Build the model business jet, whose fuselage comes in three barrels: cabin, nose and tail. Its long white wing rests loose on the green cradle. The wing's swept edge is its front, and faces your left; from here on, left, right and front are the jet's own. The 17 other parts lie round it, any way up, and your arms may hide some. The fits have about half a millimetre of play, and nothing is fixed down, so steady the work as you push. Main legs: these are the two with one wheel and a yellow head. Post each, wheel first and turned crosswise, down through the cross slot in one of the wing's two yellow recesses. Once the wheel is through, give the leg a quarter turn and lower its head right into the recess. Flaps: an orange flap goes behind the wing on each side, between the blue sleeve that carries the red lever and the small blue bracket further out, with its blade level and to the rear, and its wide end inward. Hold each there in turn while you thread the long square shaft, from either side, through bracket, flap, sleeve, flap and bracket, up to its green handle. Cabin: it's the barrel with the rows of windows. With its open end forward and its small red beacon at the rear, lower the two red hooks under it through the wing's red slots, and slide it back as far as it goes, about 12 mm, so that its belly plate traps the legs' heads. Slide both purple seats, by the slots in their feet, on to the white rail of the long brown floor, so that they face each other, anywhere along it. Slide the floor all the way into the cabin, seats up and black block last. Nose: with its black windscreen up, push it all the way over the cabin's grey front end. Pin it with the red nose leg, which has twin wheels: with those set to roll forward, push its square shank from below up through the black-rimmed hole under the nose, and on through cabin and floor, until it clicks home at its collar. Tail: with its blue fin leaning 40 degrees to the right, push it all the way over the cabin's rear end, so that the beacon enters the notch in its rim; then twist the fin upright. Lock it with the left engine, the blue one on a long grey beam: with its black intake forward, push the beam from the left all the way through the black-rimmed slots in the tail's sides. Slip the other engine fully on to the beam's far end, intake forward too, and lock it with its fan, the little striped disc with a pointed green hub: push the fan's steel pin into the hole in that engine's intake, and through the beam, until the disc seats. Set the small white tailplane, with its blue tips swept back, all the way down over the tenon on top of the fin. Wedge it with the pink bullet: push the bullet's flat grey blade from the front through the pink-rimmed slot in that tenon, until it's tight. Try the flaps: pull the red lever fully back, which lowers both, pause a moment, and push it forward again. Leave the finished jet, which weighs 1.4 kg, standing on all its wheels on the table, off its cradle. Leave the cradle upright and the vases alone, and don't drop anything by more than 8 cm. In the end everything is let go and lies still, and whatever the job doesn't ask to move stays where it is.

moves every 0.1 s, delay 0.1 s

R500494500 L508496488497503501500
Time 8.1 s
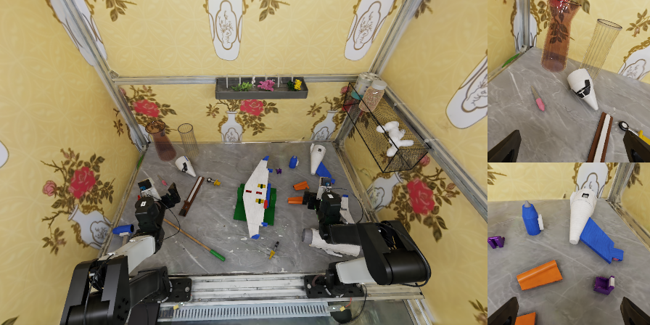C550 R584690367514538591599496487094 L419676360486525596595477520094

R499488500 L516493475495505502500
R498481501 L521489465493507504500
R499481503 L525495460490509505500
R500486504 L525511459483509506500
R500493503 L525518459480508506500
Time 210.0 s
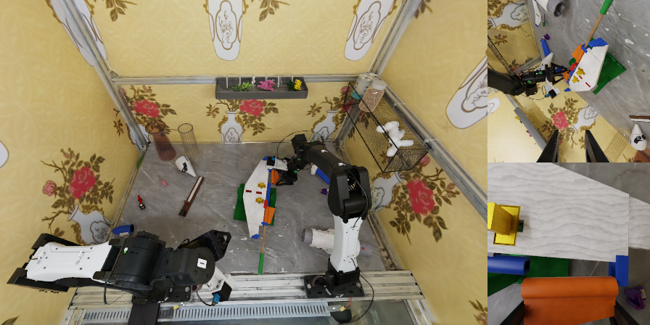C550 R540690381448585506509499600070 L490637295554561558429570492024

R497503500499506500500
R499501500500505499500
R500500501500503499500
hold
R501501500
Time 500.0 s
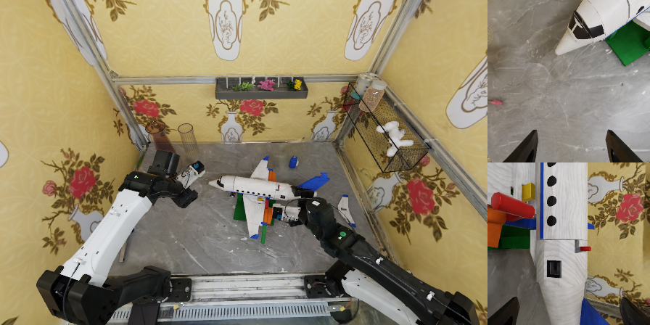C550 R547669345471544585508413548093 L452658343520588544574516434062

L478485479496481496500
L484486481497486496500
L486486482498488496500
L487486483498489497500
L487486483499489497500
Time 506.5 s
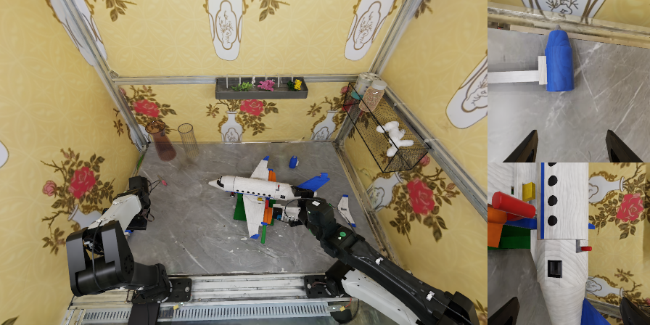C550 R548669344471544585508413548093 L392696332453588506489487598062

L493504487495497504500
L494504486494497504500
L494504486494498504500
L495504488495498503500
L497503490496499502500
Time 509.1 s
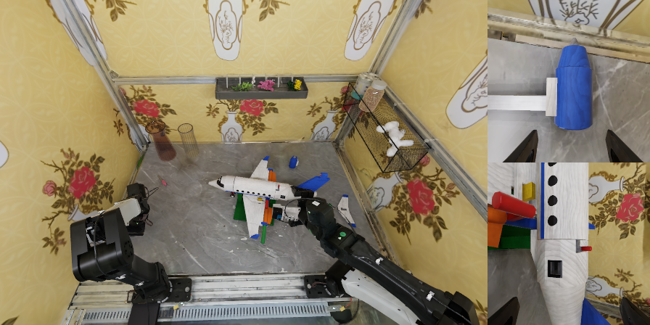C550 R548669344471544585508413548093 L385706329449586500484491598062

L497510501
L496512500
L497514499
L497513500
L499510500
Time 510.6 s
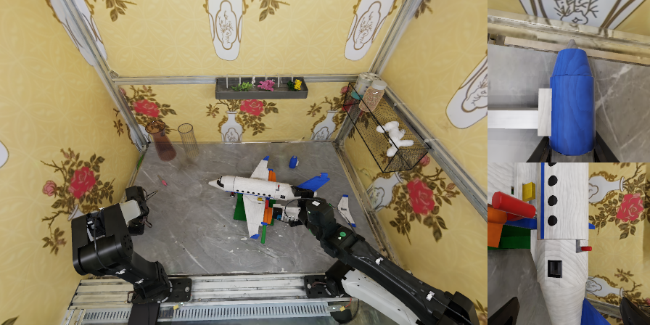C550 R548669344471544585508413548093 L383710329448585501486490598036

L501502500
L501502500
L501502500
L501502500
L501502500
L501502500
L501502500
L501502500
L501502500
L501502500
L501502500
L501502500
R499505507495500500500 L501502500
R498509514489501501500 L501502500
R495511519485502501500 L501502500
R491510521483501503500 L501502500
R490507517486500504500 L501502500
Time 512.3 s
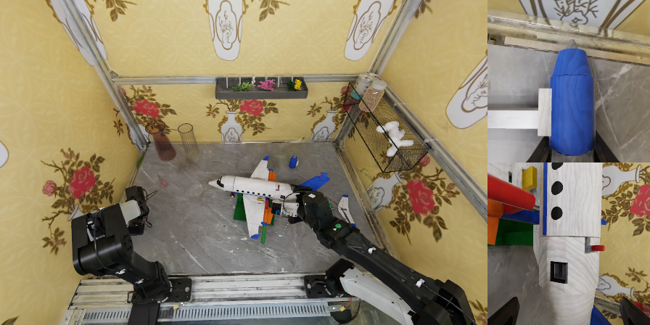C550 R548675350475555579507419559093 L383710329448585501486490598036

R491505514490500505500 L501502500
R492503508493500504500 L501502500
R492503507495499504500 L501502500
R493501508498500503500 L501502500
R493500510499500503500 L501502500
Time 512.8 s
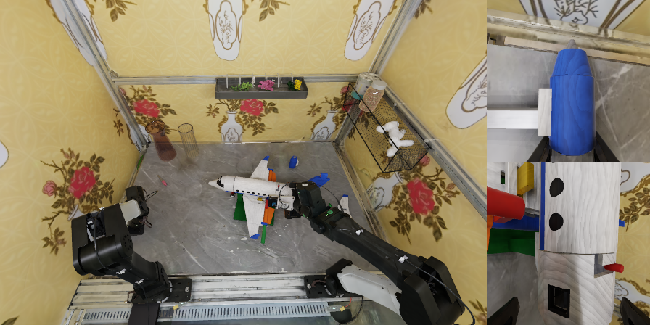C550 R546678353475562574509426566093 L383710329448585501486490598036

R493497509500500503500 L501502500
R493495510501500504500 L501502500
R493494511502500504500 L501502500
R492495512502500504500 L501502500
R493495511502500503500 L501502500
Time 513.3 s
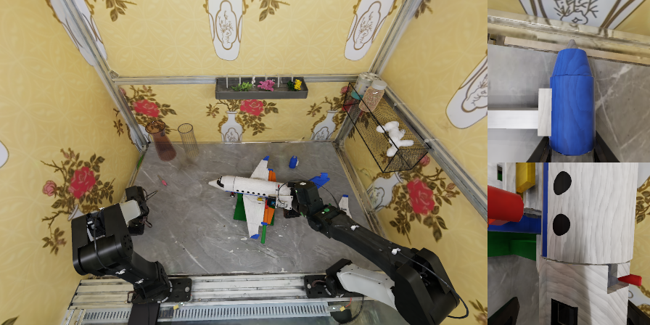C550 R546681355475563573509426567093 L383710329448585501486490598036

R493494509501500503500 L501502500
R495492507501500503500 L501502500
R495491506501500503500 L501502500
R495491506502500503500 L501502500
R495492506502500503492 L501502500
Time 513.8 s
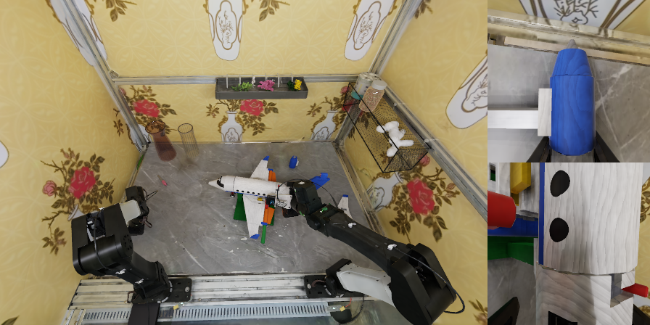C550 R545681356474563573509426567093 L383710329448585501486490598036

R496493505501500503492 L501502500
R497496503500500502484 L501502500
R499498501500500501484 L501502500
R500501500500500500484 L501502500
R500502499499500500484 L501502500
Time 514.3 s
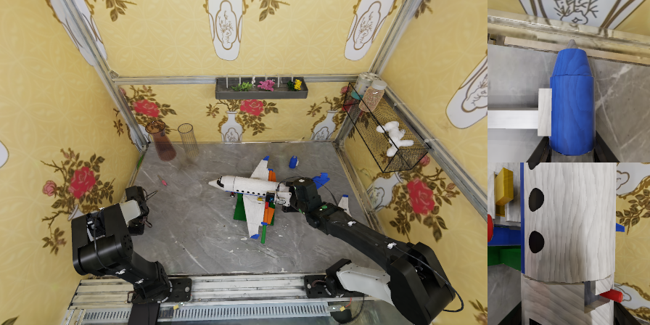C550 R544679357472562574511426566068 L383710329448585501486490598036

R501501500500500500486 L501502500
R501501500500500499492 L501502500
R501501500500500499492 L501502500
R501501500500500499492 L501502500
L501502500
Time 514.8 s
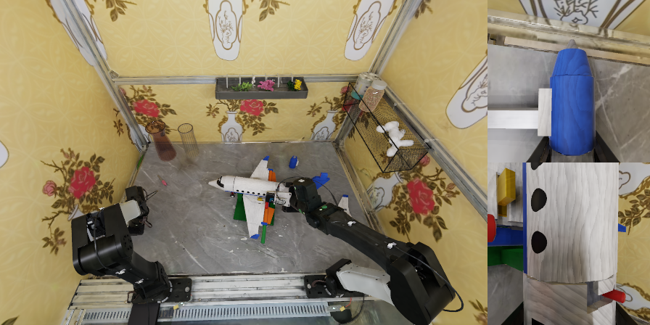C550 R544679357472562574511426566068 L383710329448585501486490598036

L501502500
L501502500
L501502500
L501502500
L501502500
L501502500
L501502500
L501502500
L501502500
L501502500
L501502500
R499501499502500500490 L501502500
R498501499504499499490 L501502500
R498501499506499499490 L501502500
R499500499508500499490 L501502500
R499500498509500499490 L501502500
R499500498509501498490 L501502500
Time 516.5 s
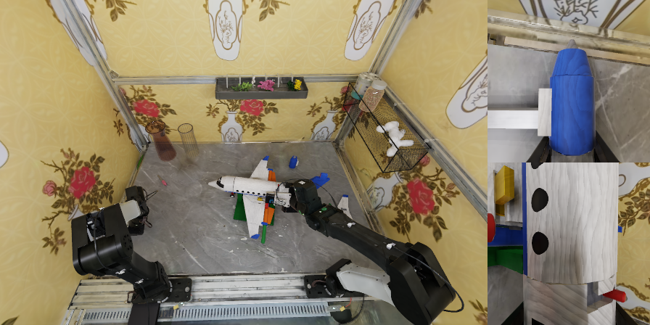C550 R544679358473557577510422562068 L383710329448585501486490598036

R499500498508500498490 L501502500
R500500498508500498490 L501502500
R500501498508500499490 L501502500
R500500498509500499490 L501502500
R500500498509500499490 L501502500
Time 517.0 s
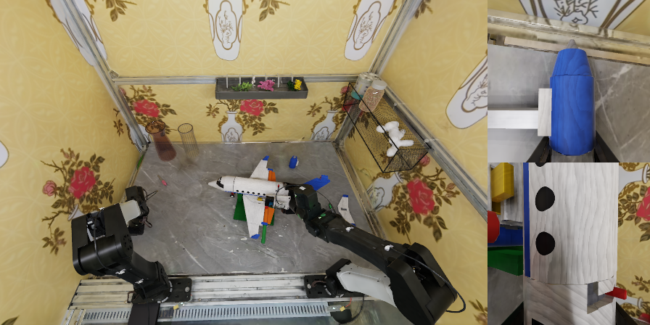C550 R544679358473550583509416553068 L383710329448585501486490598036

R500500498508501498490 L501502500
R499500498506501499490 L501502500
R499501498504501499490 L501502500
R499501498 L501502500
R499501498 L501502500
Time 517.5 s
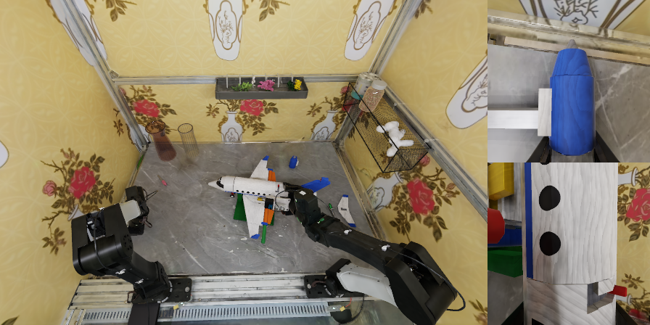C550 R544679358474545586508413548068 L383710329448585501486490598036

R499501498 L501502500
R500501498 L501502500
R500501498 L501502500
R500501498 L501502500
R500501498 L501502500
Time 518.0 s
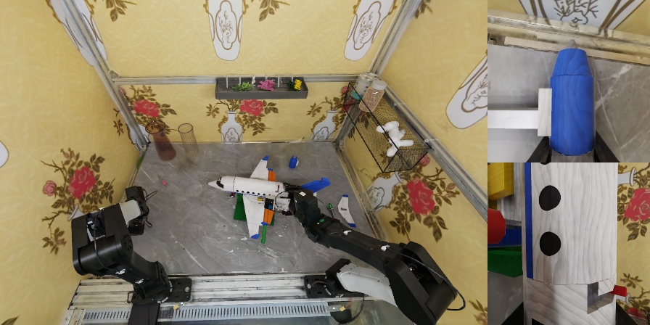C550 R544679358475544586508412547068 L383710329448585501486490598036

R500501498 L501502500
R500501498 L501502500
R500501498 L501502500
R500501498 L501502500
R500501499500500500525 L501502500
R501501500500500500525 L501502500
R501501501499500500518 L501502500
L501502500
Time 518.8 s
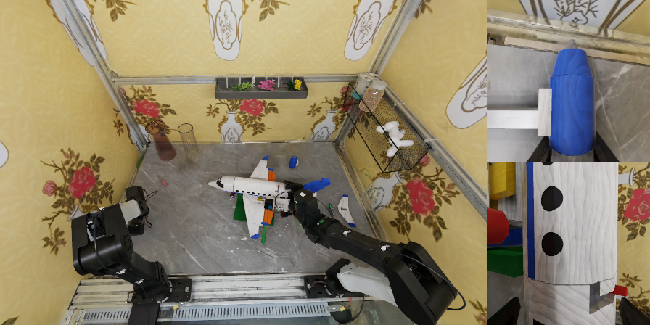C550 R544679358475543587508412546092 L383710329448585501486490598036

L501502500
L501502500
R502498494501499502500 L501502500
R503496486502498503500 L501502500
R504492480504497504500 L501502500
R503488479506497505500 L501502500
R502489480506497505500 L501502500
R501494482504497504500 L501502500
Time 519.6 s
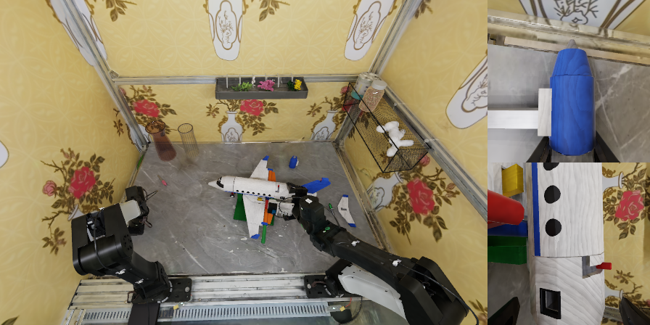C550 R546676352471536589511409541092 L383710329448585501486490598036

R502495485504497504500 L501502500
R501496491502498503500 L501502500
R500498492502498503500 L501502500
R500498492502498503500 L501502500
R500497490502498503500 L501502500
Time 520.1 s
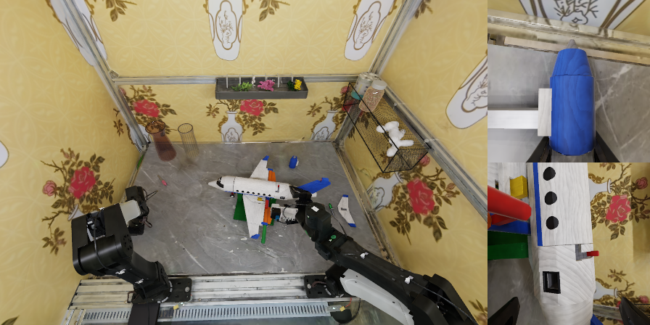C550 R547674348470532590513408537092 L383710329448585501486490598036

R499494489503497504500 L501502500
R499494490503497504500 L501502500
R499499492501498502500 L501502500
R499502495 L501502500
R498503497 L501502500
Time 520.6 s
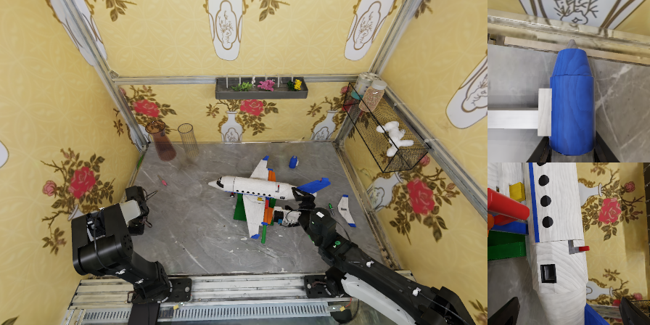C550 R547672346467526591516407532092 L383710329448585501486490598036

R499503497 L501502500
R499503497 L501502500
R499503497 L501502500
R499503498 L501502500
R499503498 L501502500
R499503499 L501502500
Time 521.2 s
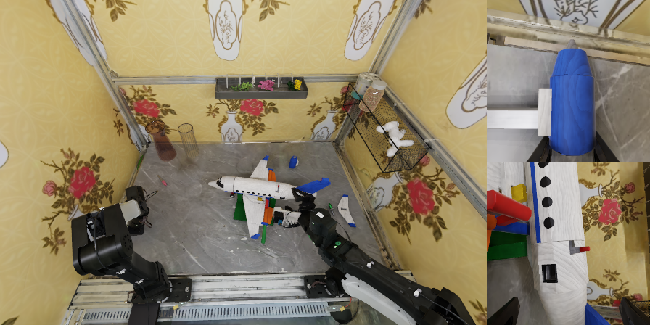C550 R548672346467527591515407533092 L383710329448585501486490598036

R499502499 L501502500
L501502500
L501502500
L501502500
R487487487498496500461 L501490499
R475475474495492499461 L501477499
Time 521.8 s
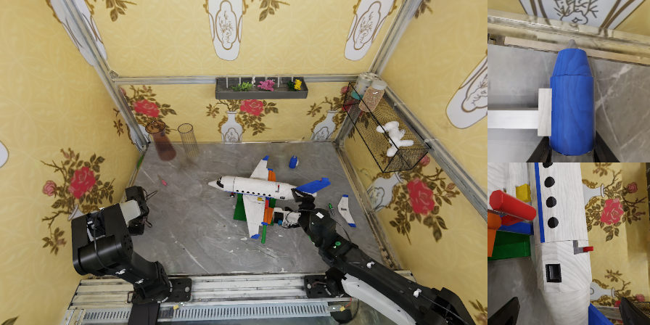C550 R546673344465528589514407535075 L383710329448585501486490598036

R469467468495491498478 L505471498500504499490
R475465472495495498500 L508465498500509499490
R484478477493499496500 L509463498500513501490
R486488477492500494500 L510467497498516501490
R485487477493499494500 L512473495497518500490
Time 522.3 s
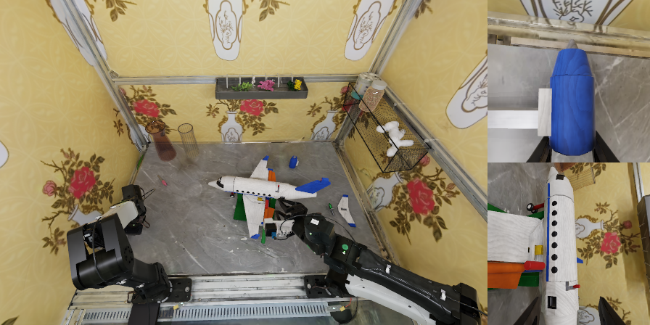C550 R531661330449533580508410542054 L386702328452588506493490599036

R483484477494499495500 L513477493496518500490
R483483477494499496500 L515478492496519500490
R481484477495499496500 L517479491496520500490
R481486477495498497500 L517480492496520500490
R479488476495498497500 L518480492496521500490
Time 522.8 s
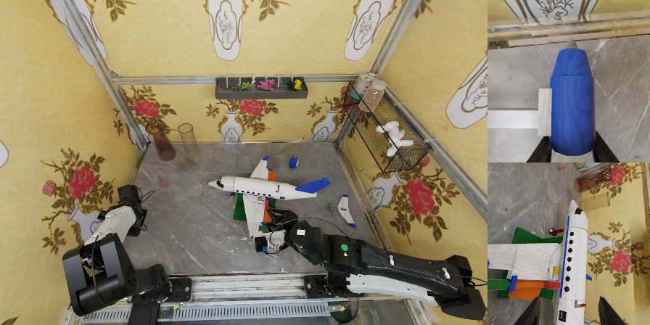C550 R520657316442543570496414550054 L391697326458590513514492599036

R478489476495497498500 L519481492496521500490
R477489476496497498500 L519481492496521501490
R487489487 L523480492496523501490
R495490497 L526479491497525500490
R502490505501504501500 L530478490497527500490
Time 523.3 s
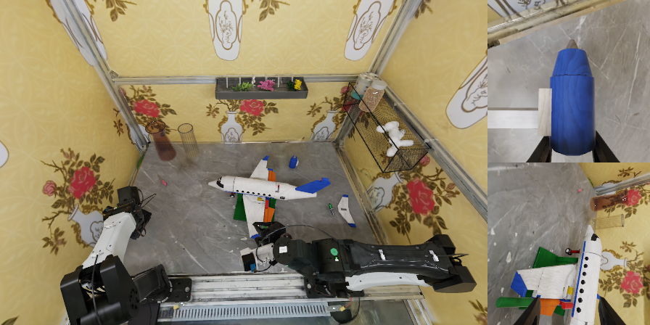C550 R512657306439550562488418555054 L399692324465591520538494592036

R502490506502504501500 L531477490497528500490
R501489505502503501500 L533478490497529500490
R501488505502503502500 L533478490497529500490
R500490505502503502500 L533475491498529501490
R500494504 L534473493500529501490
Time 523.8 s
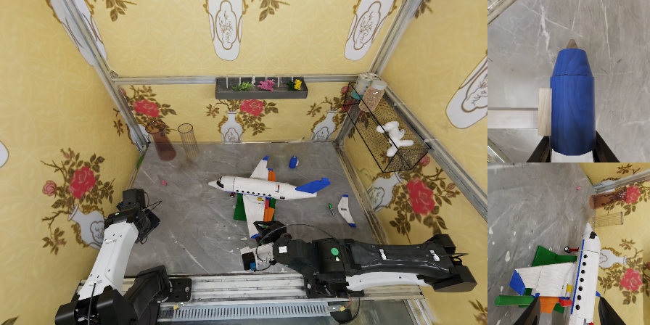C550 R512655307440549563490417555054 L412688320477594526567496574036

R500498503 L534471495501528501490
L534472494502527500490
L534473494502527500490
L534473493502527500490
L535473493503527500490
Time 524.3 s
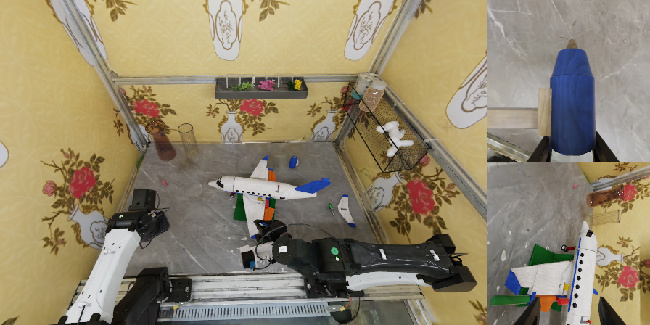C550 R513655308441549565490416554054 L426683319490595530589494546036

L535473494503527500490
L535474494504526500490
L535474494505526500490
L535475494505526499490
L535474494505525499490
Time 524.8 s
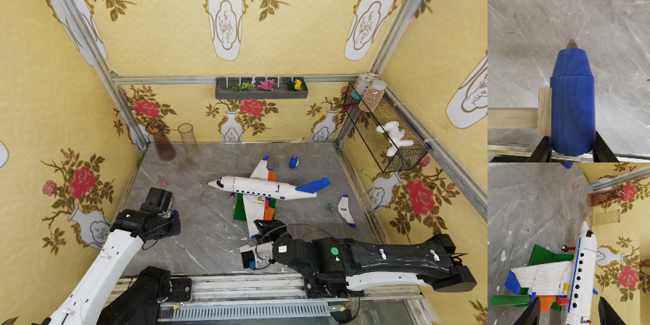C550 R513655308441549565490416554054 L441678316504595531599493512036

L535474495506525499490
L536475496506525498490
L535476497506525498490
L536477497506525498490
L537476497507526497490
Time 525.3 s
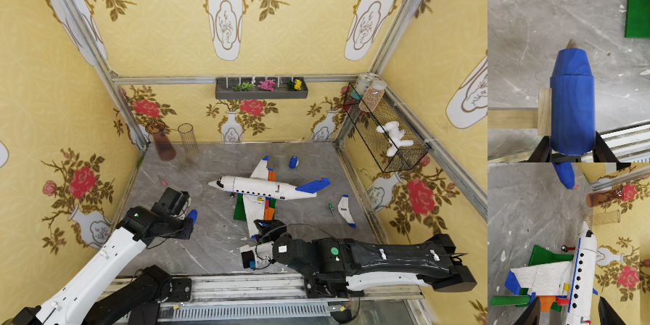C550 R512654308441548565491416554054 L455673314515595529597491479036

L538475498507527496490
L538474500508527494490
L539472501509527493490
L540473501510527493490
L541473501510528492490
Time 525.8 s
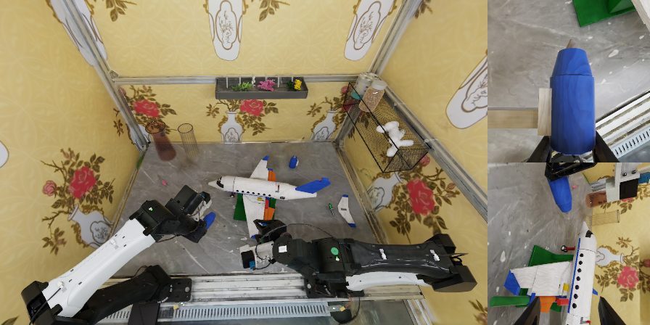C550 R512654308441548565491416554054 L468671312525594522585489448036

L541473501510528492490
L541473502510528491490
L542473502510529491490
L542473501510529490490
L541472501511530489490
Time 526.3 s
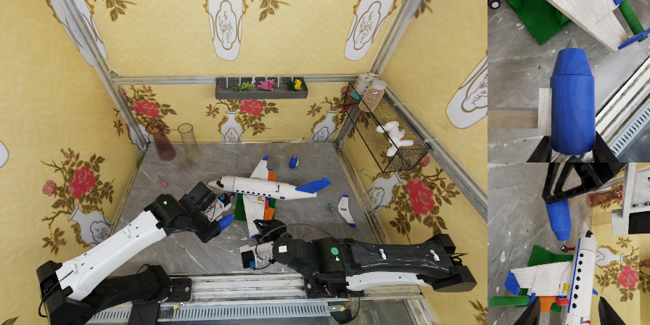C550 R512654308441548565491416554054 L481669312535593514563488424036

L540472501511529489490
L531473501510522490490
L529474501509521490490
L527475501509520490490
L527475501508520490490
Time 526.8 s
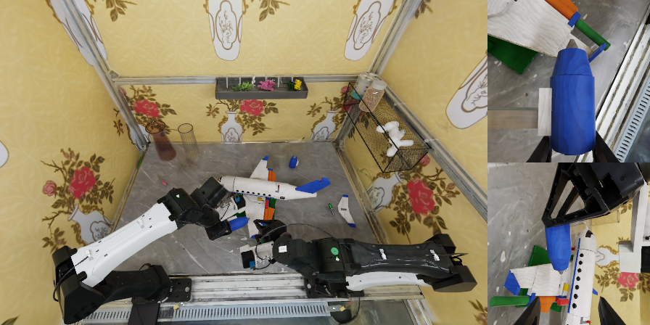C550 R512654308441548565491416554054 L490667313542591507541488410036

L523476501508515490490
L521476500507514491490
L519476499507513491490
L520476500507513491490
L519477499507513491490
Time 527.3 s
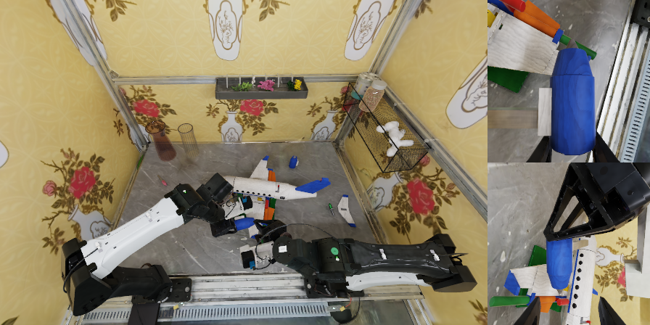C550 R512654308441548565491416554054 L494666313545589502527489404036

L520477499507513491490
L520476499507512491490
L517477499506510491490
L514478499506507492490
L512478499505505492490
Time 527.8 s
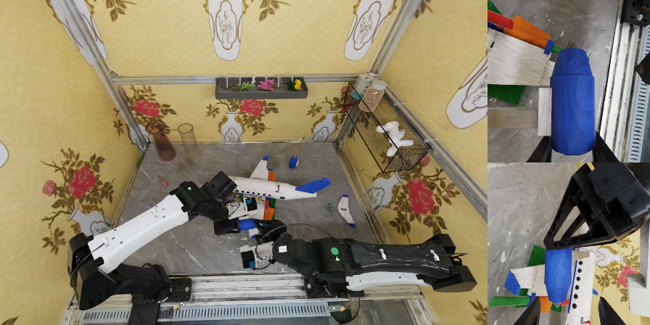C550 R512654308441548564491416554054 L497665313547588499518490402036

L511478500505504493490
L511478500505504493490
L510478500505503493490
L508482499504503494490
L505488499503502496490
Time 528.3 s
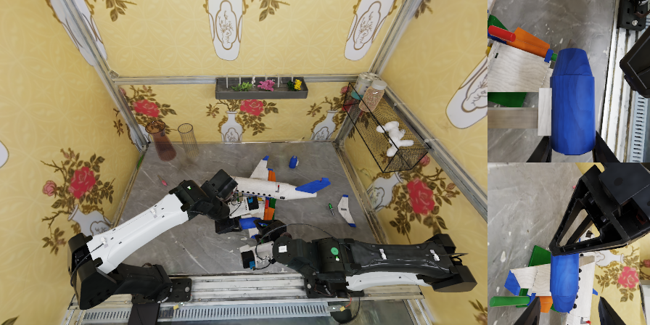C550 R512654308441548564491416554053 L499662314550586500515492401036

L502492499502501497490
L500494499
L500495500
L500497500
hold
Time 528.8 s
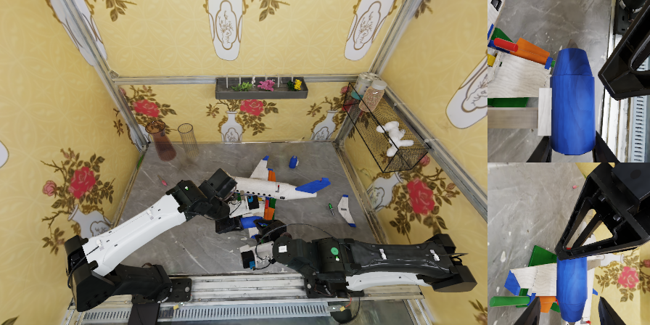C550 R512654308441548564491416554053 L500660313553585501514493401036

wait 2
R495504507
R491507512500501499500
R488509516
R488509513
R490505509
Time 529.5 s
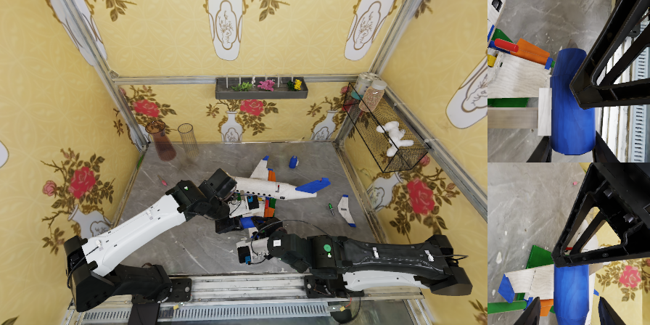C550 R510657312443549565491417555053 L500660313553585501514493401036

R492505506
R493506506
R494508506
R494510506
R495511506
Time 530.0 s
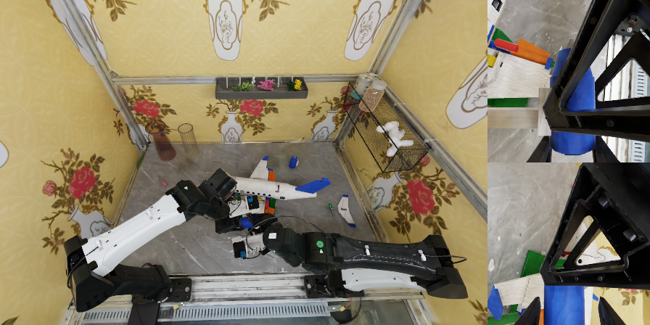C550 R506657315441548565492417555053 L500660313553585501514493401036

R496511505
R498510504
R500510501
R501510500
R502510500
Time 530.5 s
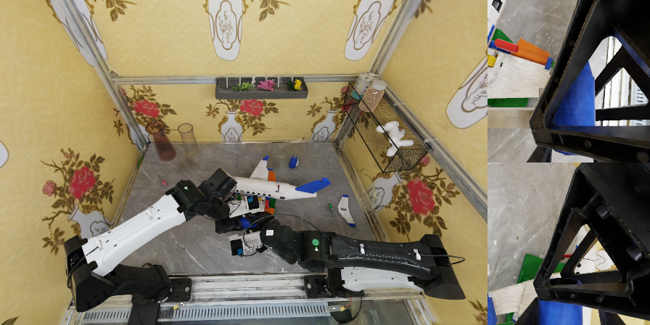C550 R505657316441548565493416554053 L500660314553585501514493401036

R503510500500500497469
R503510500500500497469
R502507501500501498483 L499503499
R502505502500501499487 L499503498
R502505501500501499487 L499502498
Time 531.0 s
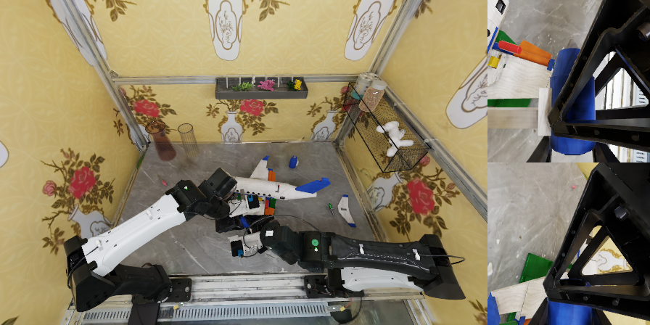C550 R505658315441548564491417555036 L500660314553585503514494401036

R502504501500501499487 L499502498
R502504501 L499502497
R502504501 L499501497
R502503501 L499501497
R502503501 L499501498
R502503501 L499501498
R502503501 L499501497
R502503501 L499501498
R502502501 L499500498
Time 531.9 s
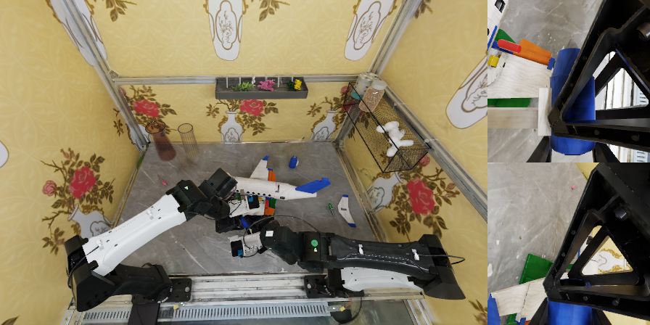C550 R505659316441548564492417555036 L500660314552585503514494401036

R502502501 L499500498
R502502501 L500500498
R502502501 L500500497
R502501501 L499500498
R502501501 L500500498
R502501501 L500499498
R502501501 L500499498
R502501501 L499499498
R502501501 L500499498
R502501501 L500499498
R502501501 L499500500499500500514
R502501501 L499500501500499500512
L499501501500500500509
R498495499 L497502504502499502500
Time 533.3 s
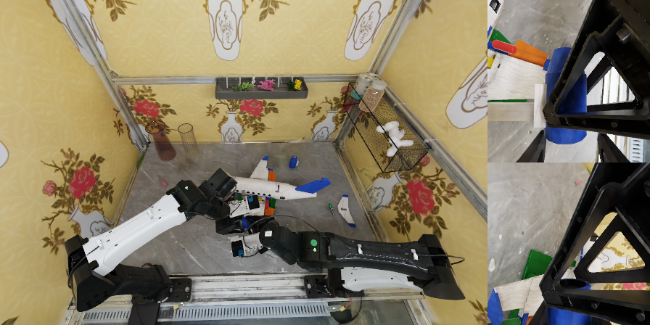C550 R506661316443551565489417555036 L500660313554584500514491401047

R497494499 L490492505503500502500
R497494499 L484482504503500502500
R510490493501501503490 L481476504503500502500
R521484486501503504490 L480474507506500503500
R531478480501504505490 L480479510507501504500
